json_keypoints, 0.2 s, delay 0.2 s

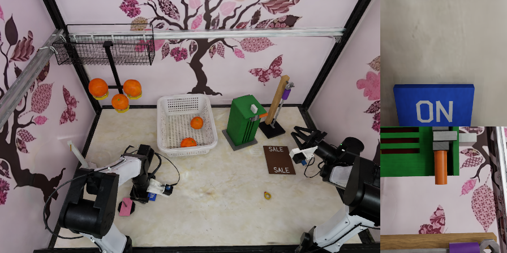R 395 -340 208, 77 63 1, -1 1 100, 34. L 237 256 19, 0 1 -100, -98 18 0, 63. Camera -139 77 873, 65 -1 -76, -2 -100 -1
{"right": {"points": [302.1, -416.2, 207.1, 395.3, -340.4, 180.9, 394.6, -340.0, 234.5]}, "left": {"points": [237.0, 254.5, 138.8, 196.5, 263.3, 18.9, 277.7, 248.1, 18.8]}}

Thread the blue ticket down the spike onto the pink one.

{"right": {"points": [302.2, -416.2, 207.3, 395.5, -340.5, 181.1, 394.7, -340.0, 234.9]}, "left": {"points": [240.0, 254.4, 135.6, 201.3, 262.0, 15.1, 281.7, 247.0, 16.1]}}
